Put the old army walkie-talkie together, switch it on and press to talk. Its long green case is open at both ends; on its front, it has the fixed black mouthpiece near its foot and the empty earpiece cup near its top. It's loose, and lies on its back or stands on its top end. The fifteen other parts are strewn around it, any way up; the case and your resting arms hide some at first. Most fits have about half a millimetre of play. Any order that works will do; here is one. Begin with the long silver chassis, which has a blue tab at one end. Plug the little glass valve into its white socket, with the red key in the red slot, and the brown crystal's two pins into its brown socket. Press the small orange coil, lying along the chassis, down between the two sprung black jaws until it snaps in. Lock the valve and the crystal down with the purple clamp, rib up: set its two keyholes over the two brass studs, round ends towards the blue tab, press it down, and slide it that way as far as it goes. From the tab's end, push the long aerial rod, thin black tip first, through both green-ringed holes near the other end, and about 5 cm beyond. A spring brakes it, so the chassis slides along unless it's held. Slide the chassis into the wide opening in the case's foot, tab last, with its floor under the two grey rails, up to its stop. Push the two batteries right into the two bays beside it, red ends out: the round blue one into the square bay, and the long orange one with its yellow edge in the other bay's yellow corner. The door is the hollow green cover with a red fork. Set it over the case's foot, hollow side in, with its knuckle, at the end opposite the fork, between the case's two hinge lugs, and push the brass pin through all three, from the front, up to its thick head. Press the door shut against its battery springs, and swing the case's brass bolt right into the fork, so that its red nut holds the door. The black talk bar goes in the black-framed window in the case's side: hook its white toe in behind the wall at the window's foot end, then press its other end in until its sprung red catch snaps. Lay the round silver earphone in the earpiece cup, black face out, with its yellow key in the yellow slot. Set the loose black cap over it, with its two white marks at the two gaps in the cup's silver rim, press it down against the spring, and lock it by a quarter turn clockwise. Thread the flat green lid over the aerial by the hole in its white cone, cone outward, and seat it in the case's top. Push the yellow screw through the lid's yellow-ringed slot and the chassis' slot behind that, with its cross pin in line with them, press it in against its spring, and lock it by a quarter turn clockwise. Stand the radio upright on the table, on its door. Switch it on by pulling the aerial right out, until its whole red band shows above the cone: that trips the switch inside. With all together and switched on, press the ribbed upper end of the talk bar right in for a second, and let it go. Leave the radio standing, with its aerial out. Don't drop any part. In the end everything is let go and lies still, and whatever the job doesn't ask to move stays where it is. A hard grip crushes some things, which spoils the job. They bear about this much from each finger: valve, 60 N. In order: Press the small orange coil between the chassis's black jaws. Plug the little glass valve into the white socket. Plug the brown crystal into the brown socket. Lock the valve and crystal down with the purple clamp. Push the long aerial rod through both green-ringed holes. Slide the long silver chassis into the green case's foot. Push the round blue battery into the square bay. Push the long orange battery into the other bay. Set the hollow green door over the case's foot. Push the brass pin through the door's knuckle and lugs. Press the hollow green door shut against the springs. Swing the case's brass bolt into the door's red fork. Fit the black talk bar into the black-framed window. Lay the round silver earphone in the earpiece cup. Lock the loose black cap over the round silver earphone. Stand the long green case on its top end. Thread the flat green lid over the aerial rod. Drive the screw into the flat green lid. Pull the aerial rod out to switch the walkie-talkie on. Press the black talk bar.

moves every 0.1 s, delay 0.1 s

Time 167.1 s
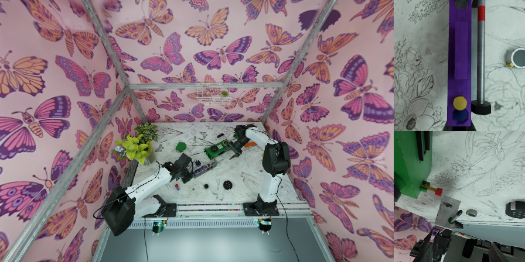C550 R552694355445579473574530440057 L487701326534591523550503414012

R499500498526479501500 L477473507507503504490
R498499499526479501500 L476473508508503504490
R498499500526479501500 L476473508508503504490
R498499500527479500500 L476474509508503505490
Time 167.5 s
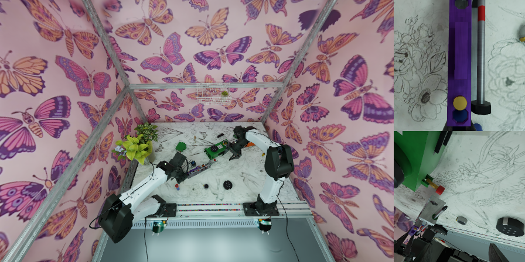C550 R551695354448583479582542462057 L477699326526594524550508414012

R499499501527479500500 L476474509508503506490
R499498502527478500500 L475474508508503506490
R498498503527478500500 L475475508508503506490
R498499503527478500500 L474475508508503506490
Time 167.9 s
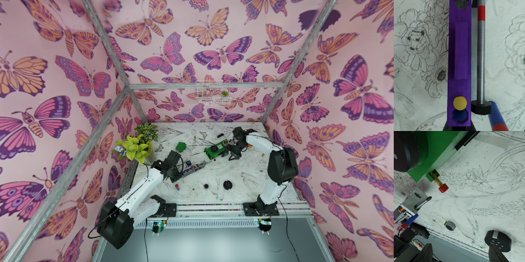C550 R550696353450586486587548487057 L468696327516595526549515414012

R498498502527479499500 L484486511506503500490
R498497503527479499500 L494497514505503493490
R497496504527479499500 L503506516504503488490
R497496505527479499500 L510513516503504484490
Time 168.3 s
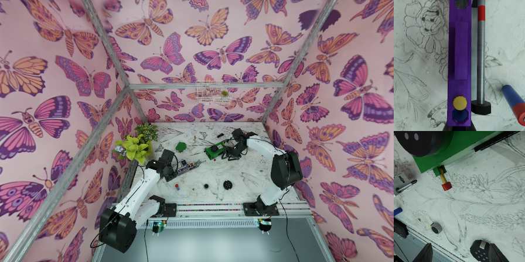C550 R549696352452587494586549514057 L460698328513595527550517415012

R498496505521484499500 L514506514504505486490
R499495506520486499500 L516502517506505485490
R498495506520487499500 L517499519507505485490
R498495504519487499500 L514502518505504485490
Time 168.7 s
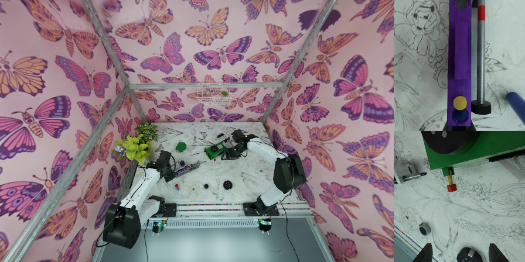C550 R549697352452588500583545533057 L460704330521595525550511414012

R498494504516489499500 L513499515505504487490
R499494505515491499500 L514496514505504488490
R499495504514492499500 L513496512505503489490
R499495502514492499500 L513497511504503489490
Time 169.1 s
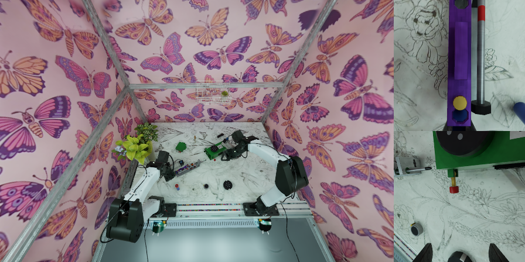C550 R548697353453588504580541544057 L461707332526593525550509414012

R498494503514492499500 L512498511504503489490
R498494504514492499500 L511498511503503489490
R498494504513492499500 L510499510503503489490
R499494504511494500500 L510496508503502491490
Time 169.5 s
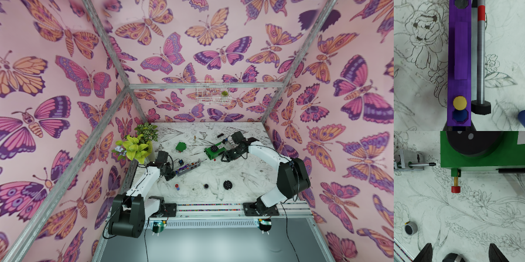C550 R548697352453588507577537552057 L461709333531592525551506414012

R500494504509496500500 L510494506503502492490
R500494504508497500500 L509492505503502493490
R500494503507498500500 L509492505503502493490
R500494503507499500500 L509492505503502494490
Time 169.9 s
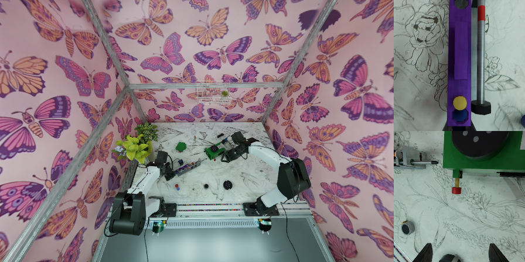C550 R548697353453588508576536555057 L461710334532591525551506414012

R500495503506499500500 L509492505503502494490
R499497503504499500500 L509492505503502494490
R499500502 L508492504503502494490
L506493504502502496490
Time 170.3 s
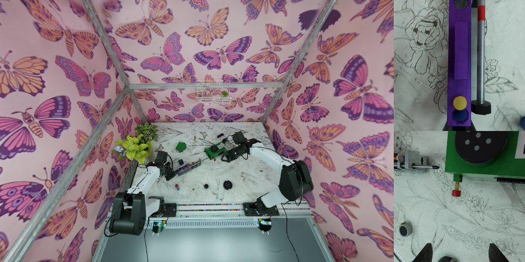C550 R548695354453587512575533557057 L463709334535590526550505414012

L504494504502501497490
L502495503
L501496503
L500496503
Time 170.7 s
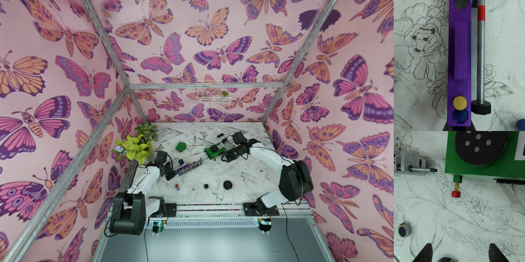C550 R548695354453587513575532558057 L464709334538589526550504413012

L500497503
L500497503
L500497503
L500498502
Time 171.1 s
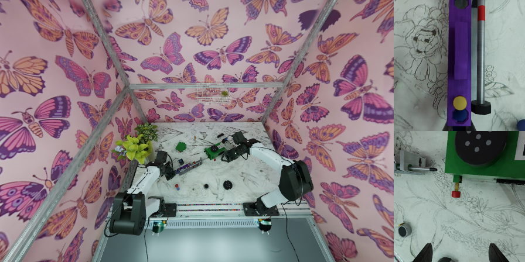C550 R548695354453587513575532558057 L464708335538589526550505413012

hold
hold
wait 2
R499500499505495499500 L499509503499500497490
R498500498511490498500 L499518506499500494490
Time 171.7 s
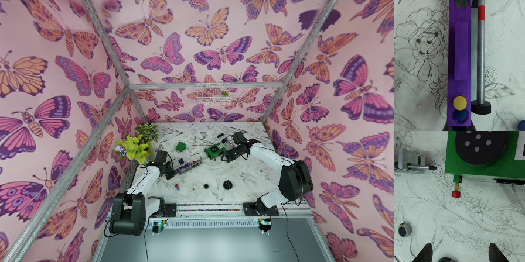C550 R547695353453587512575532558057 L464708335538588527550505413012

R497499499517485497500 L511519511498500494490
R497493502522483498500 L525518512497501495490
R497489506525482498500 L533513511498502497490
R497489507525482497500 L533509513498500497490
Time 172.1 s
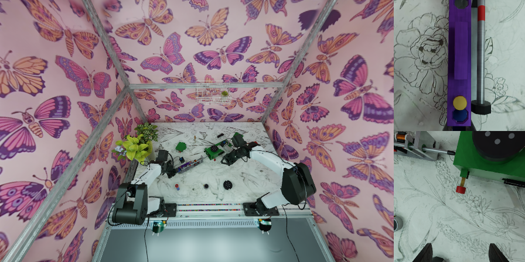C550 R547697351453587517565521573057 L469713339542587525548502412012

R496490507525482497500 L524505515499497498490
R496491507525482496500 L519503515
R496490507526483496500 L511503510
R496489508526483496500 L504504506
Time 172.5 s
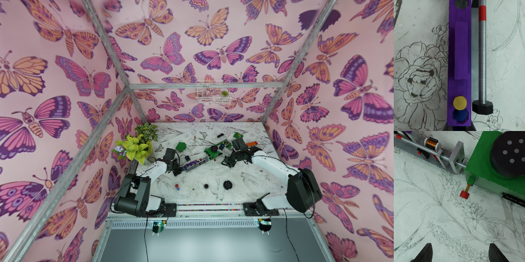C550 R546696350452584525551503586057 L476713343545586525548500412012

R496487508527483496500 L499505504500498502490
R496487508527483495500 L498505504
R496487507527484495500 L498505504
R496486507527484495500 L498505504
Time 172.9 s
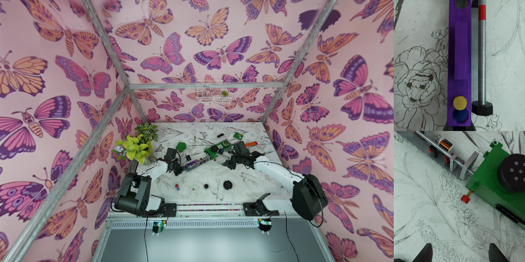C550 R545695349451580534534482592057 L476713343545586525549500413012

R497486508527485495500 L498504503
R497485508527485494500 L499503501
R496484507527485494500
R496484506528486494500
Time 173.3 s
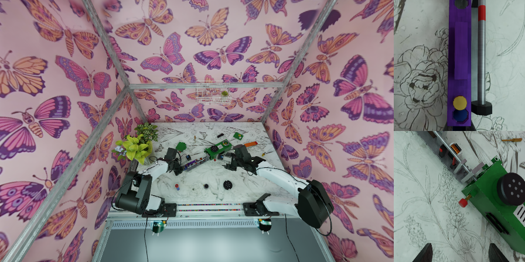C550 R544694348449575543517460590057 L476714344543586526550501413012

R497483506528486494500
R497483506528487494500
R497482507528488494500
R497481506528488493500
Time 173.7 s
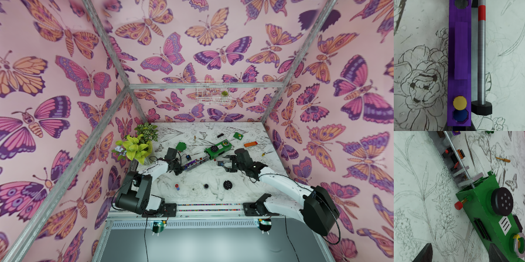C550 R543693347447568551500440580057 L476714344543587526550502413012

R496485507527489493500
R495489510526490494500
R491500514523492495500
R488507519521494497500
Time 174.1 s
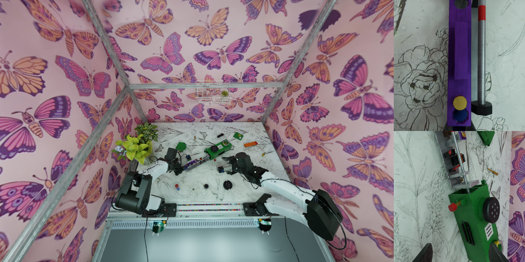C550 R543693346445562557487427567057 L476714344543587526550502413012

R485509522516497499500
R486506522513499501500
R487497522511500504500
R489494519510501505500
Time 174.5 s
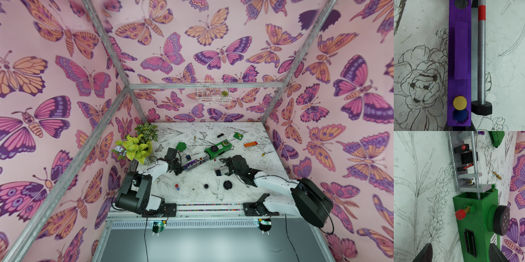C550 R539702349445559559479422559057 L476714344543587526550502413012

R491495516508501504500
R493497513506501504500
R493497512505501503500
R494498511505501503500
